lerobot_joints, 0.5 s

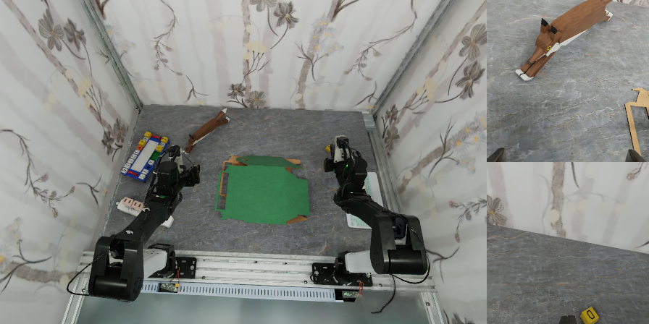R joints 1 83 31 41 -5 -8, 422 -282 169, 97 11 -21, 14 -98 13, 0. L joints -6 67 27 10 3 -12, 344 265 111, 83 -12 -54, -3 -98 18, 81. Camera -122 33 974, 50 2 -86, 4 -100 0
{"right_j1.pos": 0.9, "right_j2.pos": 82.9, "right_j3.pos": 31.1, "right_j4.pos": 40.6, "right_j5.pos": -5.5, "right_j6.pos": -8.4, "right_grip.pos": 0, "left_j1.pos": -5.8, "left_j2.pos": 67.2, "left_j3.pos": 26.8, "left_j4.pos": 9.6, "left_j5.pos": 2.9, "left_j6.pos": -11.7, "left_grip.pos": 85}

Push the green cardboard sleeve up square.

{"right_j1.pos": 3.5, "right_j2.pos": 91.4, "right_j3.pos": 48.5, "right_j4.pos": 22.0, "right_j5.pos": -8.4, "right_j6.pos": -17.1, "right_grip.pos": 0, "left_j1.pos": -15.5, "left_j2.pos": 57.1, "left_j3.pos": 36.8, "left_j4.pos": -20.4, "left_j5.pos": 0.4, "left_j6.pos": -22.5, "left_grip.pos": 85}
